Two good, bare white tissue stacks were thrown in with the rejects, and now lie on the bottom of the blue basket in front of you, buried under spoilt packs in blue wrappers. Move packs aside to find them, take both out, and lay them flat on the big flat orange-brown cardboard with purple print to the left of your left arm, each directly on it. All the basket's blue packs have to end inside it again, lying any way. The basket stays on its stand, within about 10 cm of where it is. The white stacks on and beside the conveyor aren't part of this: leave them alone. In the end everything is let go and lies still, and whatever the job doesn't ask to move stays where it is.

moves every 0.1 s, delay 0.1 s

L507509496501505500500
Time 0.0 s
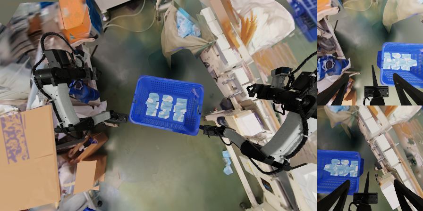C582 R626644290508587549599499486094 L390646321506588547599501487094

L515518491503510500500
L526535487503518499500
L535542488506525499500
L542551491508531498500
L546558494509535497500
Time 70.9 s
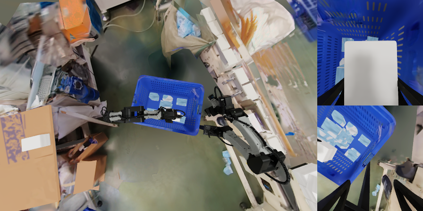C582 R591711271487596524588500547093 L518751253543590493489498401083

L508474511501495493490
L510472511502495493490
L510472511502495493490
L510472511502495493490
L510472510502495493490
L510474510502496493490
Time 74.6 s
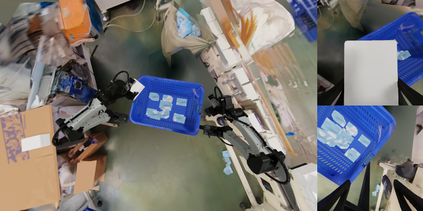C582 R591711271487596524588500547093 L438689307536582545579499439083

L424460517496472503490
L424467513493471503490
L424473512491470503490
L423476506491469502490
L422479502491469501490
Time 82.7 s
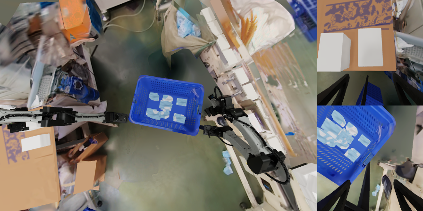C582 R591711271487596524588500547093 L278653245448584486476501597093

L500498500
hold
hold
hold
hold
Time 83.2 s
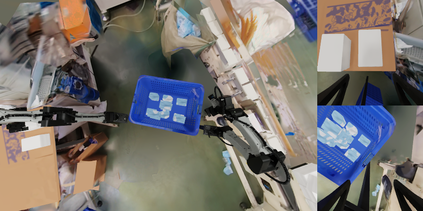C582 R591711271487596524588500547093 L278652245447584486476500597093

hold
hold
hold
hold
hold
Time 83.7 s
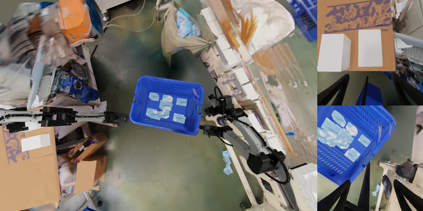C582 R591711271487596524588500547093 L278652245447584486476500597093

hold
hold
hold
hold
hold
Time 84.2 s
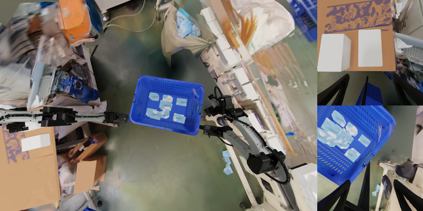C582 R591711271487596524588500547093 L278652245447584486476500597093

done
